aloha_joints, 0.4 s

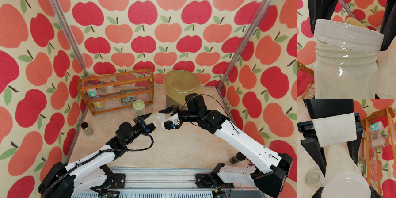R joints 40 73 71 -32 -29 -75, 236 -2 310, 27 83 -48, 62 23 75, 54. L joints -42 59 27 30 5 43, 259 51 258, 68 -73 -3, -56 -49 -67, 54. Camera -134 72 883, 65 0 -76, 0 -100 0
[-0.733, 1.028, 0.469, 0.519, 0.092, 0.743, 0.56, 0.693, 1.268, 1.241, -0.563, -0.503, -1.314, 0.56]

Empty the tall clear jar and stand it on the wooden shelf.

[-0.726, 1.028, 0.475, 0.515, 0.102, 0.743, 0.38, 0.683, 1.432, 1.486, -0.808, -0.541, -1.333, 0.40]
